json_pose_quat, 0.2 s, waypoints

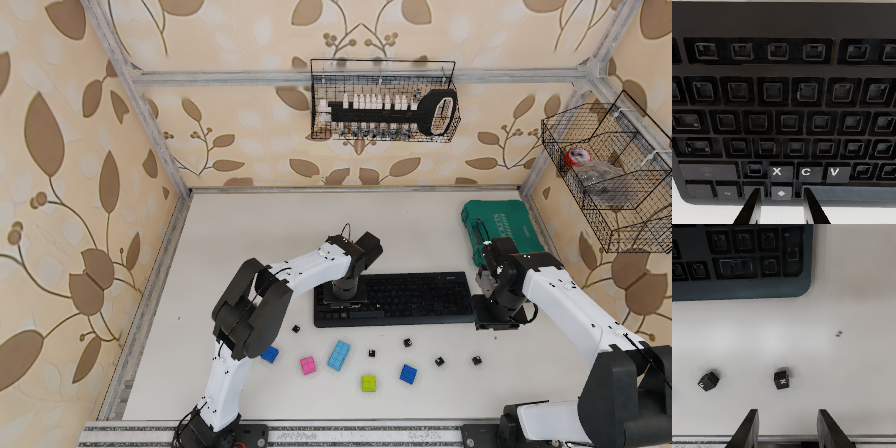R 221 -284 104, -1 0 -100, -1 -100 0, 36. L 308 42 42, 6 2 -100, 4 -100 -1, 26. Camera -123 52 905, 63 1 -78, 0 -100 -1
{"right": {"position": [0.221, -0.284, 0.104], "rotation": [0.002, -1.000, 0.004, 0.003], "gripper": 0.036}, "left": {"position": [0.308, 0.042, 0.042], "rotation": [0.008, -0.999, -0.021, -0.029], "gripper": 0.026}}

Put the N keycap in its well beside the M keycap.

{"right": {"position": [0.213, -0.283, 0.105], "rotation": [0.002, -0.997, 0.078, 0.003]}, "left": {"position": [0.299, 0.064, 0.069], "rotation": [0.007, -1.000, -0.016, -0.019], "gripper": 0.036}}
